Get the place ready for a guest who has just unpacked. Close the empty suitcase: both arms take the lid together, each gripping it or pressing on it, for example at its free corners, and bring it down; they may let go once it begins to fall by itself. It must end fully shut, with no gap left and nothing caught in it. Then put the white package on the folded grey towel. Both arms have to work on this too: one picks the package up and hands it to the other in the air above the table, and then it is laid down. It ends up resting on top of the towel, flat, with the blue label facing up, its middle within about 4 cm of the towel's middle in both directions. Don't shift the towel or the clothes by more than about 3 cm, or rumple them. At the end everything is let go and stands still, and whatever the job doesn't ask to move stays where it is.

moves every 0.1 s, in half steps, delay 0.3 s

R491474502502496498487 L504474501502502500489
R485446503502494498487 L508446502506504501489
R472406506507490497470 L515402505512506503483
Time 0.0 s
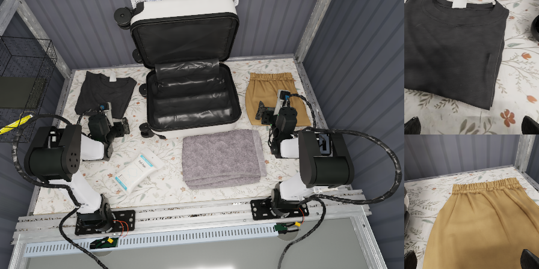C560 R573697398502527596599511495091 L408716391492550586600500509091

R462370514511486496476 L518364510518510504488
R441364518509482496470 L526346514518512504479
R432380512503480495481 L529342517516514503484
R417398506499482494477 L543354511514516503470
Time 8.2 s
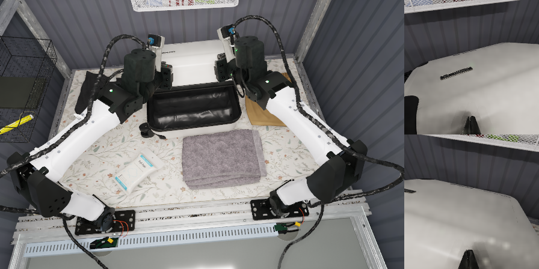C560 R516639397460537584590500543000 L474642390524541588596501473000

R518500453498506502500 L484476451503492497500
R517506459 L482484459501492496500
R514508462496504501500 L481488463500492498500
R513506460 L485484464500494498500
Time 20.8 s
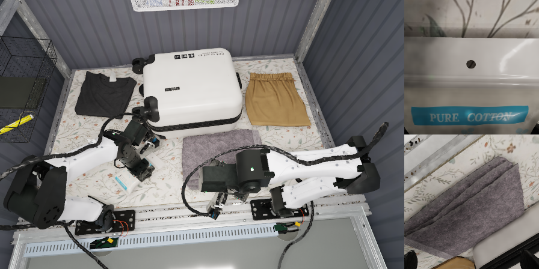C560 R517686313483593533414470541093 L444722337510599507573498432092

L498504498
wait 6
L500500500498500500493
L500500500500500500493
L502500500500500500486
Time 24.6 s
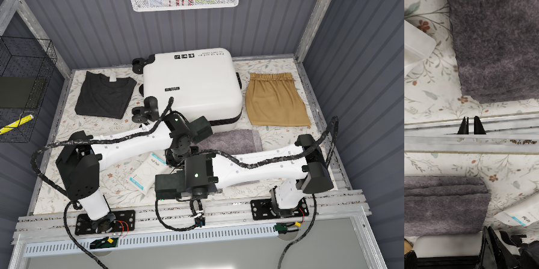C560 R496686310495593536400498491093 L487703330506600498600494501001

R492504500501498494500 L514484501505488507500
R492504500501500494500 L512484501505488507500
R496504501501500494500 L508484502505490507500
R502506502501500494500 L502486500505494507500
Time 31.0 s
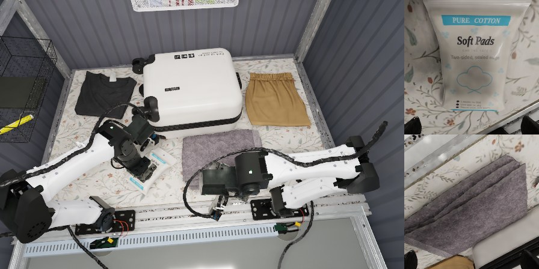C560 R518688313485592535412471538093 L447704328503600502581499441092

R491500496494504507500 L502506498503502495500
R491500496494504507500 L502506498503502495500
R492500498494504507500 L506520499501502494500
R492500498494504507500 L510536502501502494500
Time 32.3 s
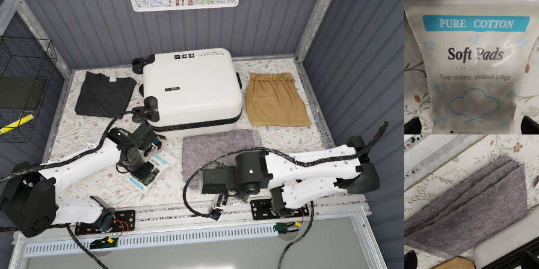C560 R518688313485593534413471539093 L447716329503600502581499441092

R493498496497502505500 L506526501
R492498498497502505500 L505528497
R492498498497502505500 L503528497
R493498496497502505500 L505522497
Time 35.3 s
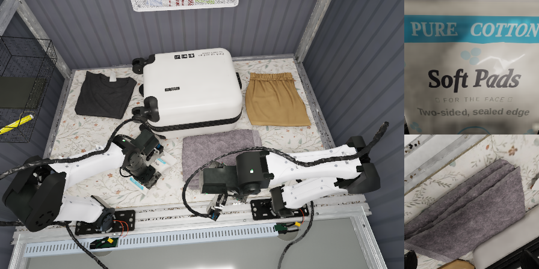C560 R517688312483593533414469541093 L448723329504600504580499441092

L503504497
L503504497
L503504497
L501504496
L501502496
L501502496
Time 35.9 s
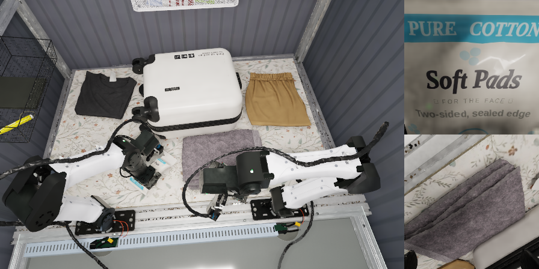C560 R517688312482593533414469541093 L448723329504600504580499441092

L501502496
L501502496
L501502496
L501502496498500498493
L501502496498500498493
L500502498498500498486
L498502500500500500486
L498502500500500500486
L498502500500500500486
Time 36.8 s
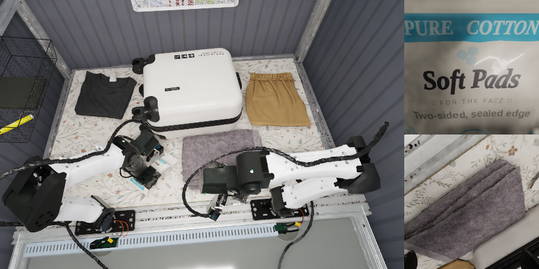C560 R517688312482593533414469541093 L448723329506600503580497441083

L498502500500500500493
L498502500500500500493
L499498487500500500493
L499494475
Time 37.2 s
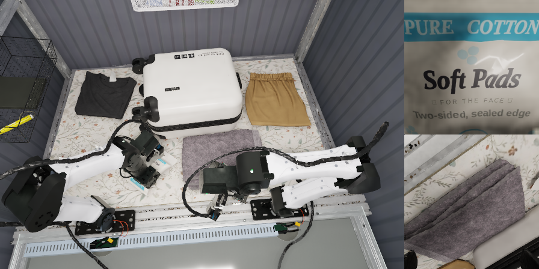C560 R517688312482593533414469541093 L448723329506600503580497441081

L499494465
L500494463
L499494469
L497494477
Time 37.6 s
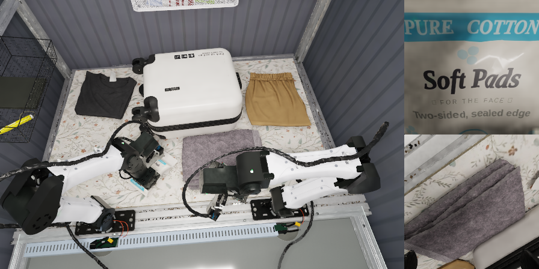C560 R517688312482593533414469541093 L449723325507600504580497440081

L496496481
L498498483
L498500483
L498502483
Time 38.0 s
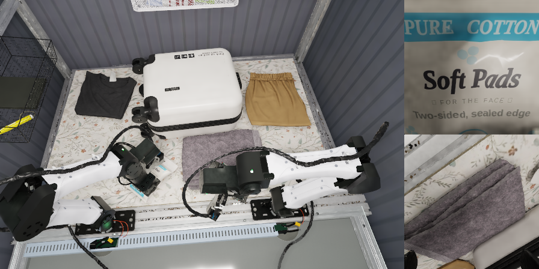C560 R517688312482593533414469541093 L449723321507600503580497440081

L497502487
L494502490
L493502492
L493502494
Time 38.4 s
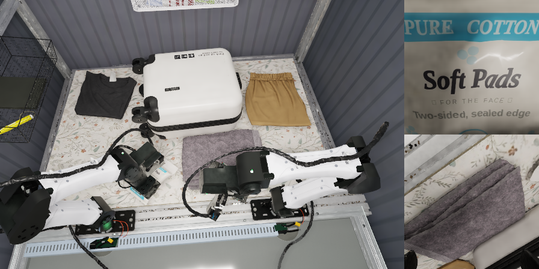C560 R517688312482593533414469541093 L450723320507600504580497440081

L493502494
L493502494
L493502494
L493502494
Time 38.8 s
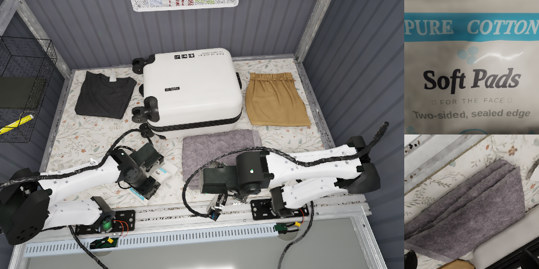C560 R517688312482593533414469541093 L449723319507600505581497441081

L493502494
L495502495
L495502495
L495502495
L495502495
L495500495
L495500495497500503514
L495500495497500503513
L497500497500500502509
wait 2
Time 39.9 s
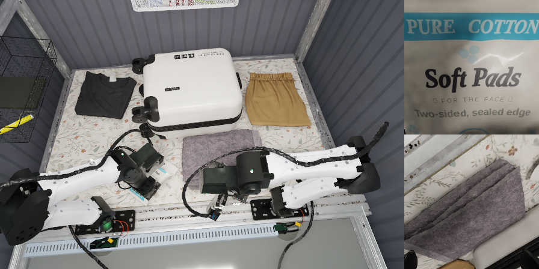C560 R517688312482593533414469541093 L449723319506600504581497441092

hold
L503496507
L507490514
L515484524497500503500
L525480534495500505500
L532478542492502507500
L536478549493502505500
L533480544496502501500
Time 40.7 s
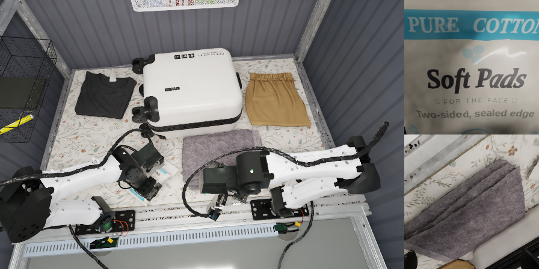C560 R517688312482593533414469541093 L449723319503600500581498441092

L529488537493502503500
L524492532491502502500
L524494532489502504500
L522492529491502502500
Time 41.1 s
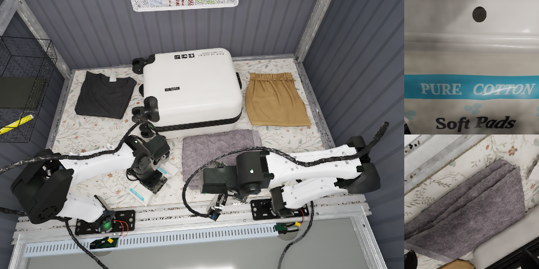C560 R517688312482593533414469541093 L453722324498600495581499442092

L525492528491504502500
L525494528491504502500
L523496527491502502500
L521496525
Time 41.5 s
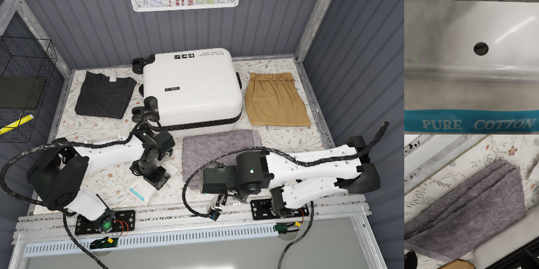C560 R517688312482593533414469541093 L454723326492599488582499442092

L518496522
L518496522504502493500
L520498523504502493500
L520498523504502493500
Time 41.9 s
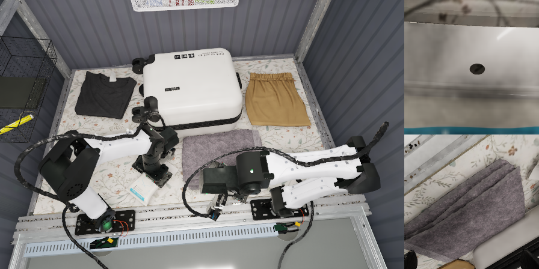C560 R517688312482593533414469541093 L454723326488598483581499442092

L520498523504502493500
L520498523504502493500
L520498523504502493500
L520498523504502493500
L518498522504500493500
L513496517503500495500
L507496508
L503496503
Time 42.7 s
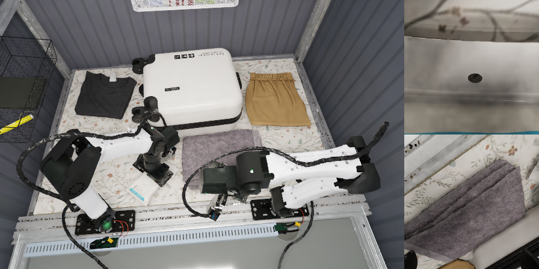C560 R517688312482593533414469541093 L456723328490598483581498441092

L502496500
L502496500
L502496500
L502496500
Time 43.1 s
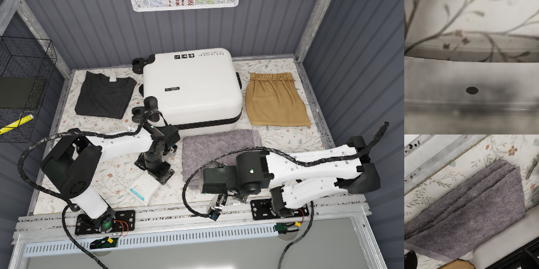C560 R517688312482593533414469541093 L457723329491598484581498442092

L502496500
L502496500
L502496500
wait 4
L498498498500500500493
L498498498500500500493
L498498498500500500486
L498498498500500500486
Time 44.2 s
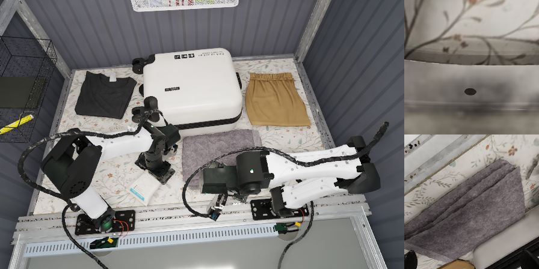C560 R517688312482593533414469541093 L457723329492598484581498441090

L498498500500500500486
L498498500500500500486
L498500498500500500493
L498498500500500500493
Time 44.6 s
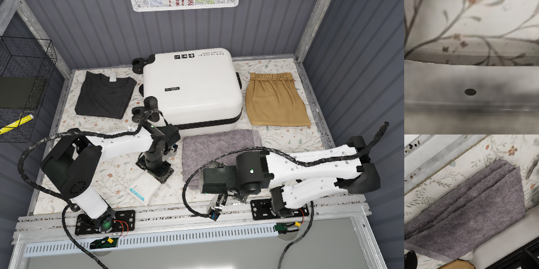C560 R517688312482593533414469541093 L457723329492598484581498441082

R496500501501492494500 L499476496500500500493
R492500500502486490500 L501454494
R486500499506476483500 L512432492504492499490
R480500500507468477500 L522418493506486499490
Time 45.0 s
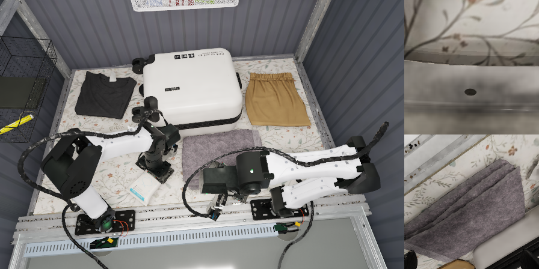C560 R517688312482593533414469540093 L457722329491598484581498441082

R478498499508460473500 L535424491508474500490
R479498502508456471500 L543438489508466502490
R479498502511454470500 L551454491510456502490
R482498500511452468500 L559464494510448502490
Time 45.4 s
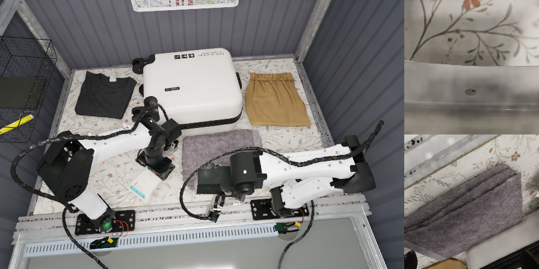C560 R514688312487593533406477527093 L462711330493599487584499446082

R477498501511454470500 L564472499510444502490
R475498501511454470500 L565478504510442502490
R463496500509462475500 L565478504510440500490
R455498498509470477500 L560478505510442500490
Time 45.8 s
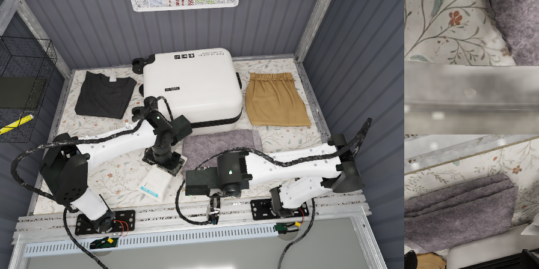C560 R510689311491594534401488509093 L471705330496600491592500461082

R466498499508478483500 L542484503508454500490
R467500499507486487500 L534488503506460501490
R473500500506490491500 L526492502506466501490
R469498501506492493500 L530492502506470499490
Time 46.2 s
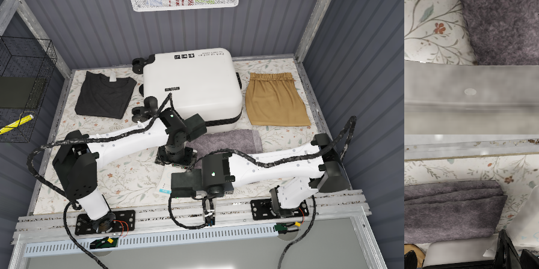C560 R502688311494594535400496494093 L482701330500600495599499486082

R471500500506494493500 L528492504506474499490
R482500500506494493500 L518494504506480501490
R485500501504494493500 L515496505506482501490
R487502501504494493500 L514496503506486501490
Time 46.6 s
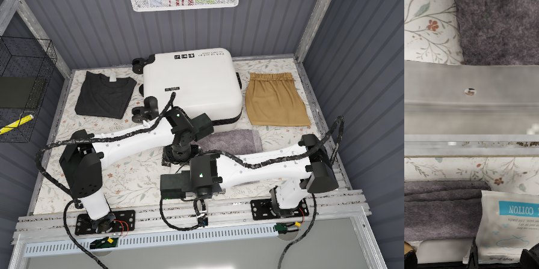C560 R498688311494593535400497493093 L486700330501600496600499498082

R485502501504496493500 L516496503506486501490
R485502501504496493500 L517496506506486501490
R485502501504496493500 L517496506506486501490
R490502500504496493500 L511498506506488501490
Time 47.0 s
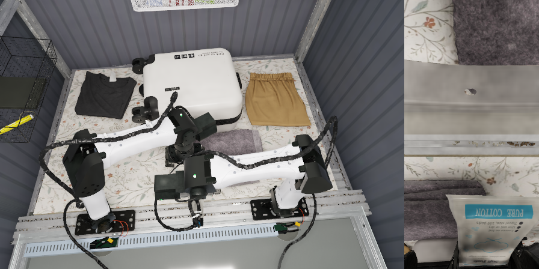C560 R495688310494593535400497492093 L488699330502600497600498505082

R498502502504496493500 L507500506506492501490
R502504502504496491500 L503500505505494503490
R504504501504496491500 L503500505505496503490
R504502501504496493500 L503500505505496503490
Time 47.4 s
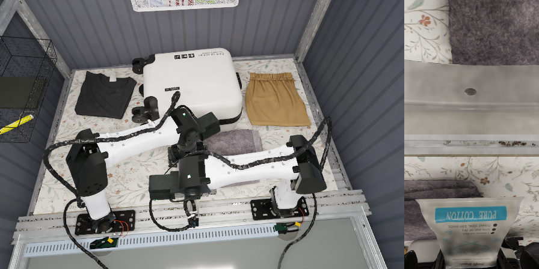C560 R492688310494593535400496492093 L490698330503600498600497509082

R506502501504496493500 L501502504505498503490
R506502501504496493500 L501502504505498503490
R506502501504496493500 L501502504
R506502501504496493500 L503502505
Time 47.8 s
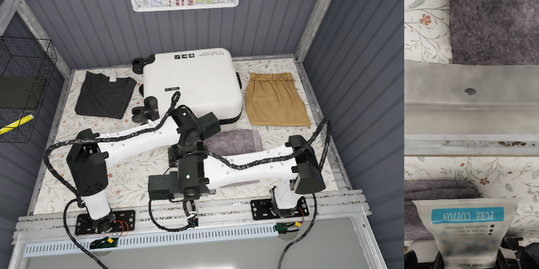C560 R492688310494593535400497492093 L490698330503600498599498510082

R504502501504496493500 L501502504
R502502502503498495500 L503502505
L503500505
L503500505
L501500504
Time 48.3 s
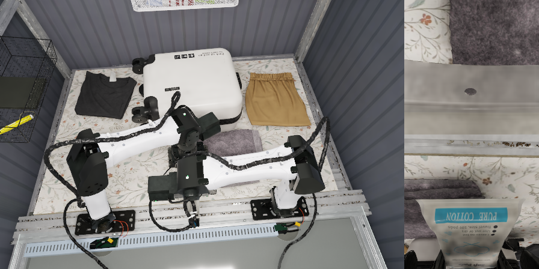C560 R493688310496593536400499491093 L490698330502600498599498510082

L501502504506498501490
R497510503 L501502504
R497518505498500498500 L501502504
R496532509 L501502504
R495542513496500499500 L501502504
R497540512 L501502504
